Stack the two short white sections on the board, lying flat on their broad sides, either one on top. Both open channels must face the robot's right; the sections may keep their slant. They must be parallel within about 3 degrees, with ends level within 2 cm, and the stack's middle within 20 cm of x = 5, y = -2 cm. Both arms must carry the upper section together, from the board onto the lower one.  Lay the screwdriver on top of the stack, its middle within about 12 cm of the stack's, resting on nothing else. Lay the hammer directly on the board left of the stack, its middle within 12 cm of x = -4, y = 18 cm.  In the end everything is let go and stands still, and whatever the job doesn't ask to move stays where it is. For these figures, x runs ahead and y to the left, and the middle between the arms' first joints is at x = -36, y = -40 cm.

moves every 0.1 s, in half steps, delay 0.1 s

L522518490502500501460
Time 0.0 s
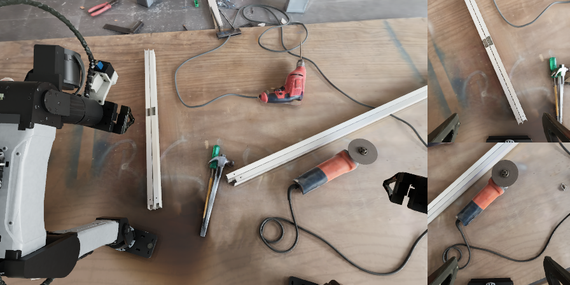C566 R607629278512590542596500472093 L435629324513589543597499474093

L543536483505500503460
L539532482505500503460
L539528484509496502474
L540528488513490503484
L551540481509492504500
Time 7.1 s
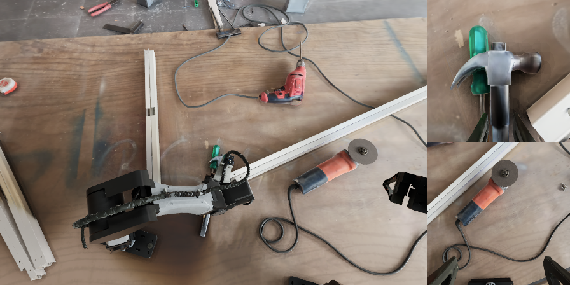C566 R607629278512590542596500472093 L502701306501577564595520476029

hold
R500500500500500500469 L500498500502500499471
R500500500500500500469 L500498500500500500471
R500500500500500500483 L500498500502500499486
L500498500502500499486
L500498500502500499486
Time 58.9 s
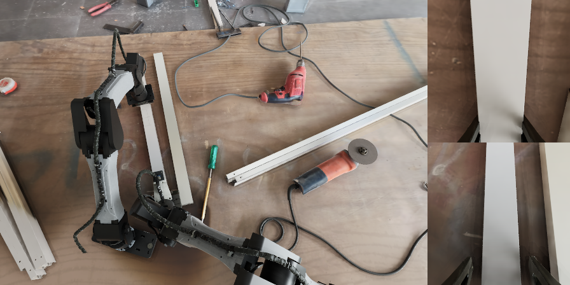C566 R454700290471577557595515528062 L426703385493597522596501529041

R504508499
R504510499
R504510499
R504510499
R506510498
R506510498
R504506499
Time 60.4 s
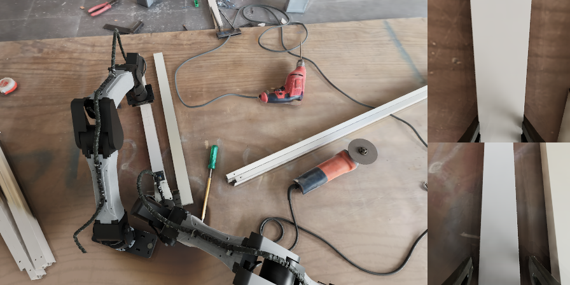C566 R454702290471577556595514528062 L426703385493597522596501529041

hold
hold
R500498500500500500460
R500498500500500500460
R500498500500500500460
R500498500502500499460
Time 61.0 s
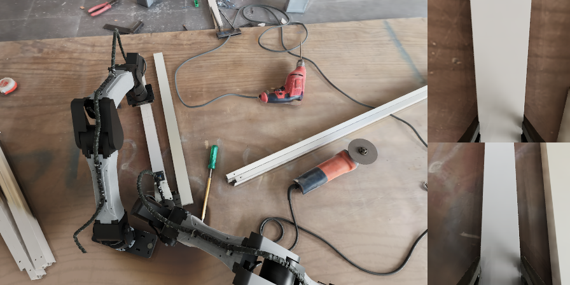C566 R454702290471577556595514528042 L426703385493597522596501529041

R500498500502500499460
R500498500500500500460
R500470500 L498470499
R499440498 L498438499
R523428500 L524428504
R545422499500500500490 L550428503500502500490
R554434494 L557448498
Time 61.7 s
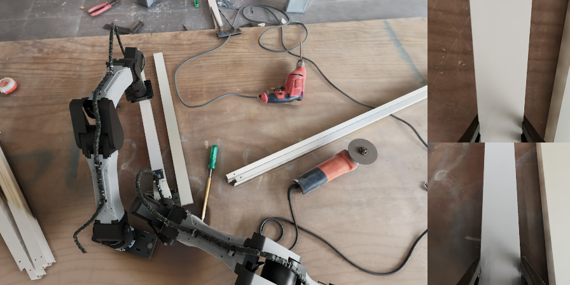C566 R455697292471576558595514528042 L428697387493597523596500528041

R563456494496502499490 L569472496496502501490
R561472495 L568494499
R563482496 L564508498495500503490
R546486492494498502490 L544512495495500503490
R531490494 L528514495495498505490
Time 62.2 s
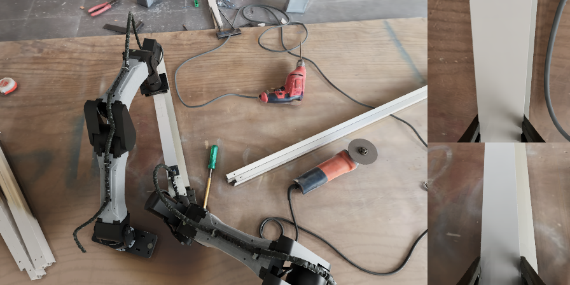C566 R468692292475577559596512525042 L444691388496597524597498524041

R521492494497498505490 L518514497497498505490
R521494494 L516518498497498505490
R521494493 L516518498
R513496495 L508520498
R507498494 L499520498
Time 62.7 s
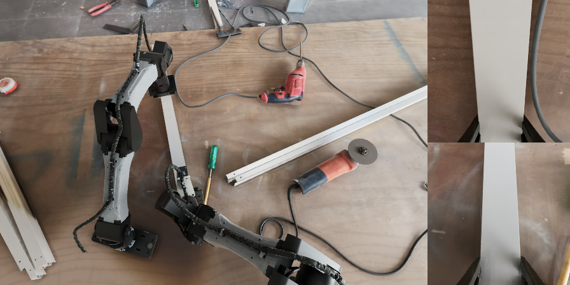C566 R473695292475577559596513524042 L450694389495597524597499524041

R500498494 L493522498
R500502494 L492528494
R500506492 L492532494
R498506492 L493530496
R497500495 L493524496
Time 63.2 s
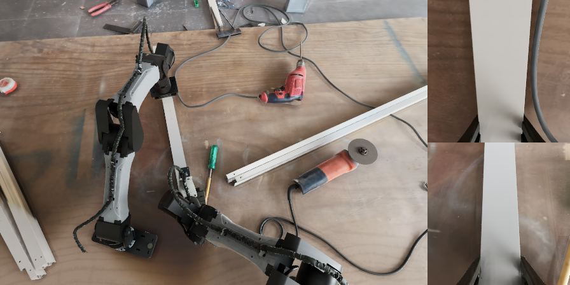C566 R474697292474577559596514524042 L450696388494597523597500524041

R497500495 L493522496
R497500495 L493522496
R497500495 L493520498
R497498495 L493520498
R497498497 L495516497
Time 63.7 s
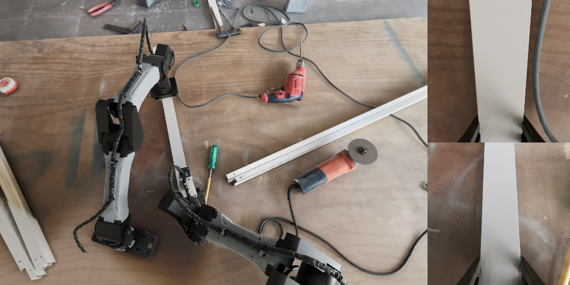C566 R474697292474577558596514524042 L450696388494597523597500524041

R497498497 L495514497
R497498497 L498510499
R499498496 L498506499
L499504498
hold
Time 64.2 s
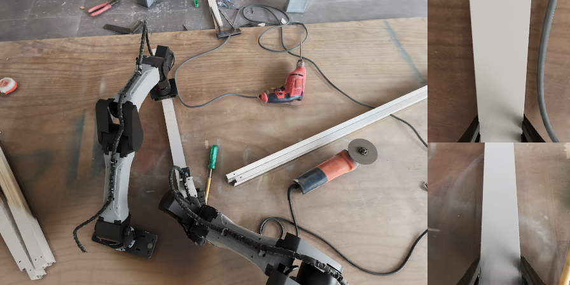C566 R474697292474577558596514524042 L449698388494597523597500525041

hold
hold
hold
hold
hold
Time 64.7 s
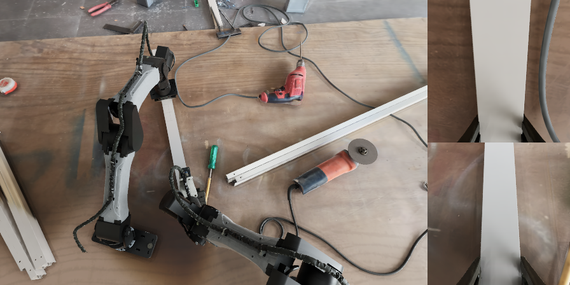C566 R474697292473577558596515525042 L449698388493597522597501525041

hold
R501498502499500498519 L502500499500500500519
R500498500499500498519 L502500499500500500519
R500498500501500498517 L502500499500500500518
R499494504 L498500501
R500492508 L494500500
R500492508 L494500500
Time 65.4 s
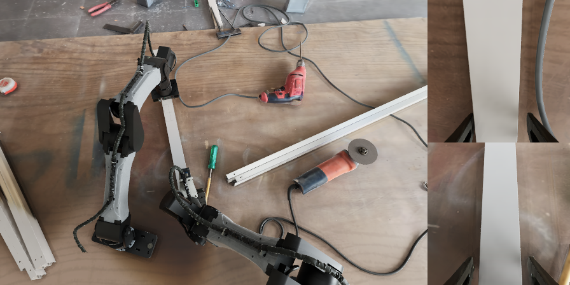C566 R474698291473578556596515526060 L450698388493597522597501524059

R500492508 L494500500
R500474506 L496470501
R498456507 L498442501
R501428504 L515420479500504500500
R501400504503502505500 L531414453498508501500
R516398498503502505500 L542438425496510501500
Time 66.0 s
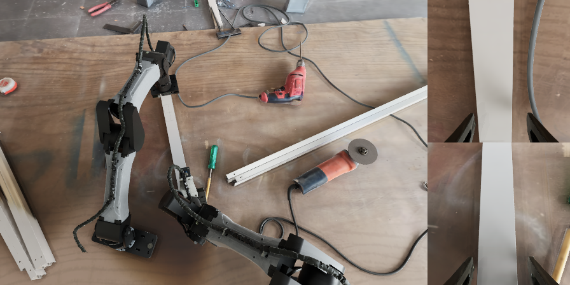C566 R475695291475579556596512525060 L451693388493597523597501524059

R531412492502502501500 L558442415499512498500
R540440486 L558444429505512497500
R550466479496502493500 L556448444511510495500
R562484476495504489500 L553456451513508495500
R566494475495504489500 L550460452511506495500
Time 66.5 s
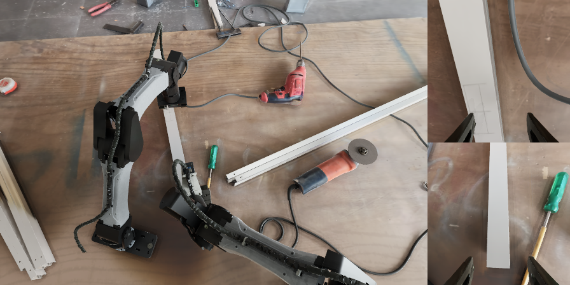C566 R479679289473577558596514525060 L460691371493598516599505514059

R568490476496504491500 L555458451511508495500
R569486478496504493500 L557458448513508493500
R561484482498504494500 L552458447511506493500
R561484480498504494500 L552460445511506493500
R564486477498504492500 L554460447511506493500
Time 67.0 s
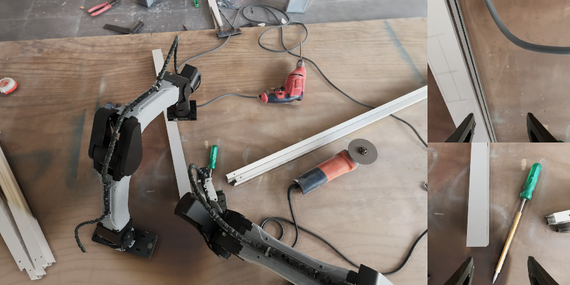C566 R491677284478580556597510523060 L470691358495599516600504506059

R562490478498504492500 L550464446509506494500
R565488479498504492500 L554464445509506494500
R567488479498504492500 L553466443509506494500
R565490479496504491500 L549466444509506494500
R565490479496504491500 L551466441509506494500
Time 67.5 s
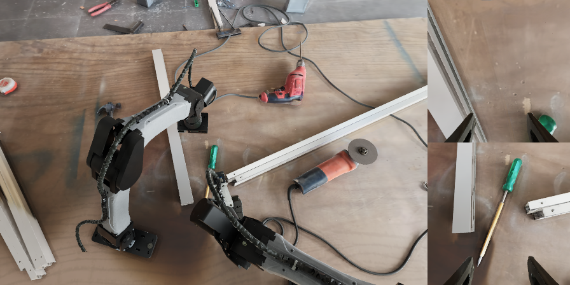C566 R502673280482581556597507522060 L481691345496599516600504498059

R566490477496504491500 L550466439509506494500
R566496477496504491500 L548468444507504494500
R562496476497502490500 L546472445507504494500
R555496480497502490500 L541474452507504494500
R549498481497502490500 L532476455505502495500
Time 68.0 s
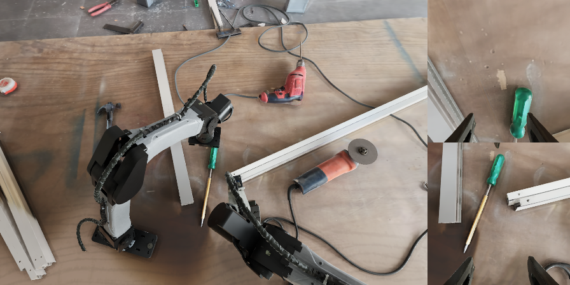C566 R512670276485582555598504520060 L491691333498599517599504490059

R544500487496502493500 L528474464504502493500
R536502489496502493500 L523472476506500492500
R530504490497502495500 L514478484506500492500
R524506490497502495500 L512484489506500492500
R523506492 L510488489505500495500
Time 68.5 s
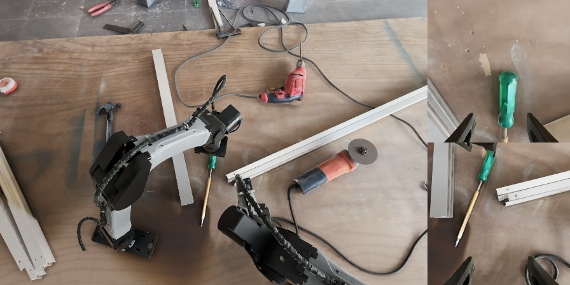C566 R518668274487583555598502519060 L496692326498599516599504487059

R521504493 L511486493504500493500
R521504493 L513486493504502493500
R521504493 L510492491505502495500
R521504493 L508492492505502495500
R515506494 L509486494505500495500
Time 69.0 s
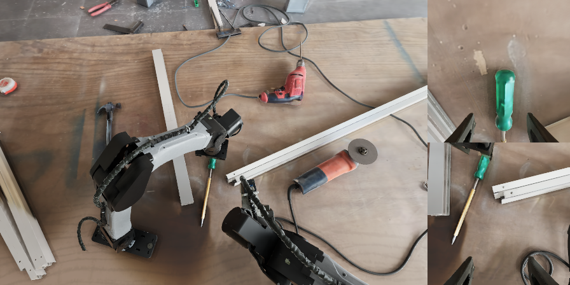C566 R520668273488583554598501519060 L497694325499599517599504485059

R511506495 L506482498505500495500
R510508497 L506480500505500495500
R508508498 L504480499503498495500
R508508498 L504480499
R508506498 L501480498
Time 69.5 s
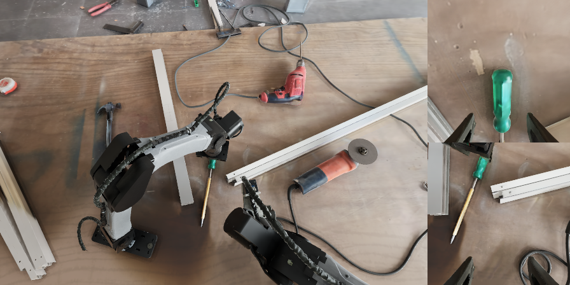C566 R521668273489583554598501519060 L497695324500599517599503485059

R508506498 L504482499
R504502499 L502486499
L499494498
L499500498
hold
